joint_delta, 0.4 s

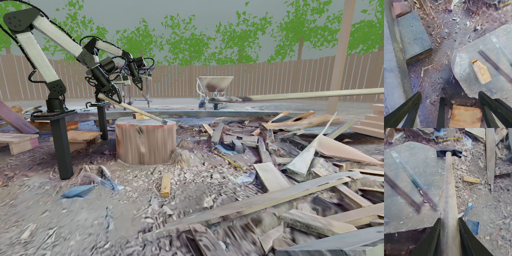R joints 28 69 29 -19 17 17, 264 -187 335, 58 -3 -82, 8 -99 9, 29. L joints -1 81 58 -48 0 -7, 307 266 396, 34 -1 -94, 11 -99 5, 93. Camera 523 -1158 404, 12 97 -22, 99 -12 0

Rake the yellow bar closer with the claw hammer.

R636514493650597588471 L500500500500500500501
